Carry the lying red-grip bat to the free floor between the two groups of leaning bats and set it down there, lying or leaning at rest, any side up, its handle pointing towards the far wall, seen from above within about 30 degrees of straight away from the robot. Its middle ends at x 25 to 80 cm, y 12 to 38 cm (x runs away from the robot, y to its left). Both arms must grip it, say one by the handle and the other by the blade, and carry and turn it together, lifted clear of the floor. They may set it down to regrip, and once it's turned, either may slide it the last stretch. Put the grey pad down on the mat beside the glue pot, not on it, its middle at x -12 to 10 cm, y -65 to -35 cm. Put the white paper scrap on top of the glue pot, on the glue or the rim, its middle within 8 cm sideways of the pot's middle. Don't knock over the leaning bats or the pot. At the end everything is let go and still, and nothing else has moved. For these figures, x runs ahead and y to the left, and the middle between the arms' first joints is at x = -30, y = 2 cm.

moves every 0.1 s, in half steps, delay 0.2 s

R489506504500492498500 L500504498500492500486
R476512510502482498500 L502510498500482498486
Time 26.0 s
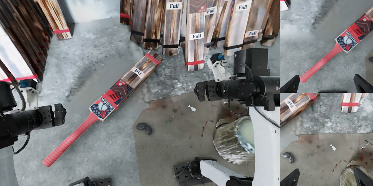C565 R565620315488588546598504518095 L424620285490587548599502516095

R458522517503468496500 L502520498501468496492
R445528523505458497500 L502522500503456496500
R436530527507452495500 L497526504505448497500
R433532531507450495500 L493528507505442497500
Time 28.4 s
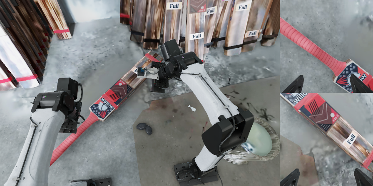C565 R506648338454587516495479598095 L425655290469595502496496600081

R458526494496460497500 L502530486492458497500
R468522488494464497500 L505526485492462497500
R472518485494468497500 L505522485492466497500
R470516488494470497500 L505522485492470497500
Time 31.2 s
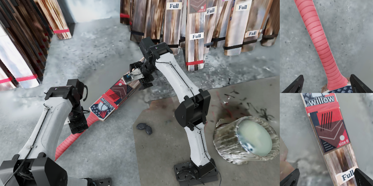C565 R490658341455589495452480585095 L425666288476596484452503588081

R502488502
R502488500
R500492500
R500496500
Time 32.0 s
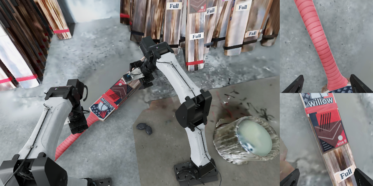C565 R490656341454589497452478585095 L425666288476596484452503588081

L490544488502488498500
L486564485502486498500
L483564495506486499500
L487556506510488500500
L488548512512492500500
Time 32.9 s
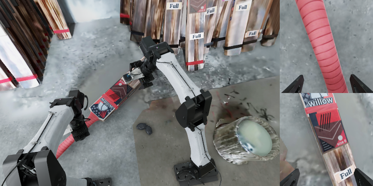C565 R490656341454589497452478585095 L422681282477595480445504584081

L494522511
L493524507
L495522505
L495524505
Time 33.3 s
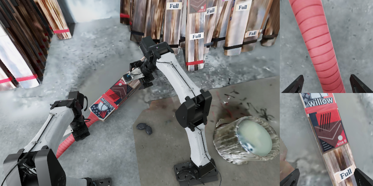C565 R490656341454589497452478585095 L421683282477596482444502583081

L495524505
L495522503
L497518506
L497516506
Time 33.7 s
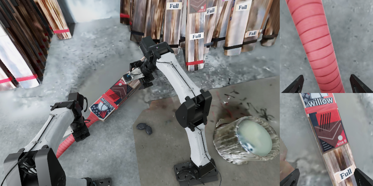C565 R490656341454589497452478585095 L421685282477596483444501583081

L497514506
L499514504
L499514504
L499510504
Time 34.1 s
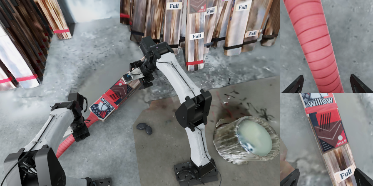C565 R490656341454589497452478585095 L421685282477596483444501583081

L500506502
hold
hold
hold
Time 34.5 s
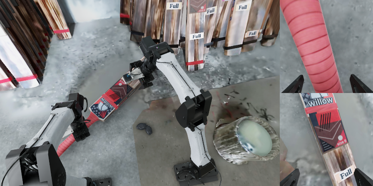C565 R490656341454589497452478585095 L420687283477596482444502583081

hold
L502500500500500498460
L502500500500500498460
L502500500500500500460
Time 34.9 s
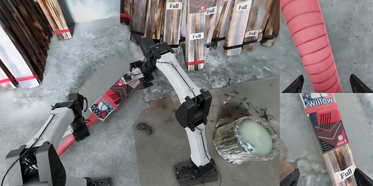C565 R490656341454589497452478585095 L420687283477596483444502583062

L502500498500500500460
L503498494496506499460
L510498488490514498463
L511498486491514496463
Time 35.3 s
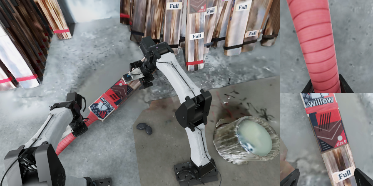C565 R490656341454589497452478585095 L419687284477596485438498579039

L511498486491514496463
L511498486491514496490
L510498488491514496490
L508498487491514496490
L508498487491514496490
L508498487491512496490
L508498487491512496490
L508500487492512497490
L509502485492512497490
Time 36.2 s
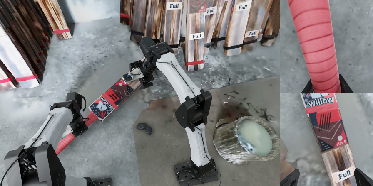C565 R490656341454589497452478585095 L418687284477596485439497579039

L509502485492512497490
L509502485492512497490
L509504485491512496490
L506504487491512496490
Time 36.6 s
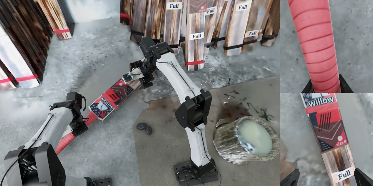C565 R490656341454589497452478585095 L419686284476596486439497579039

L506504487491512496490
L495506481491512496490
L482508474491512496490
L457510468491510496490
L431510463491506496490
L408504469492500499490
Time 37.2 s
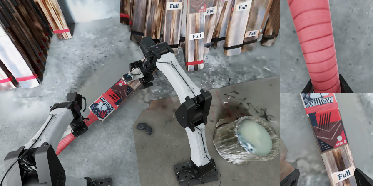C565 R490656341454589497452478585095 L419688283478597485439498579039

L392498476495492505490
L382496489498482510490
L374496501502476513490
L364494512505474517490
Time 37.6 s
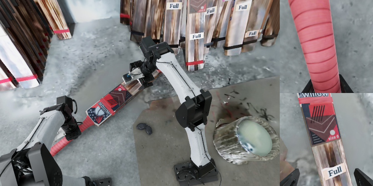C565 R490656341454589497452478585095 L411689279485597481446508584038

L356490519508474522490
L375488518511472526490
L376488520513476529490
L376486522513476531490
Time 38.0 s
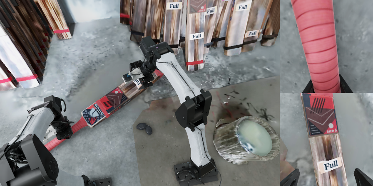C565 R490656341454589497452478585095 L402690281489597479450513586037

L371488525513478531490
L378486523515476531490
L385486520515474531490
L387484520515472531490
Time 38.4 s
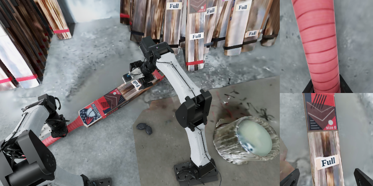C565 R490656341454589497452478585095 L397690283489597479455514588037

L388486522515472531490
L391486521517472531490
L391486517517470531490
L391484517517470531490
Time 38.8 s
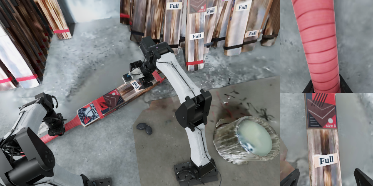C565 R490656341454589497452478585095 L394691285488597479459514590037

L391486521517470531490
L395484518517470531490
L400484514517468531490
L403484509517466531490
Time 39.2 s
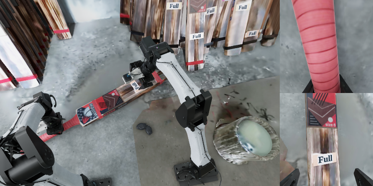C565 R490656341454589497452478585095 L392691286488597480461514591037

L403484509517466531490
L403484509517466531490
L403484509517466531490
L409486510515466529490
L421490510513468529490
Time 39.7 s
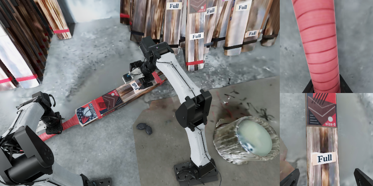C565 R490656341454589497452478585095 L390690286487597481461513591036

L429492510513468529490
L435494509511470528490
L441492510511472528490
L451494513509476526490
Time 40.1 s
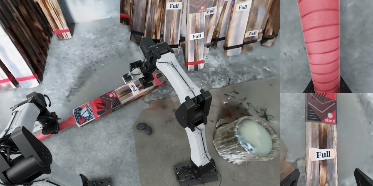C565 R490656341454589497452478585095 L386689286487597482457511590034

L463494516508480522490
L469494513507484518490
L474494509507484518490
L474494509507484516490
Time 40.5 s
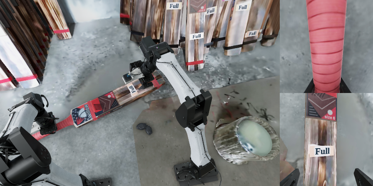C565 R490656341454589497452478585095 L384689286484597482454509588033

L476496510505484515490
L478496508505484515490
L478496508506484513490
L480496509506484513490
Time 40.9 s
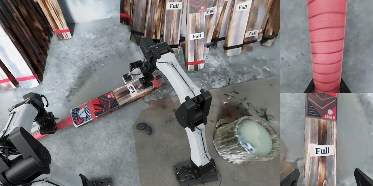C565 R490656341454589497452478585095 L383689286483597482454508588033

L482496509506486511490
L482496509506486511490
L484496511508486512490
L484496511508486512490
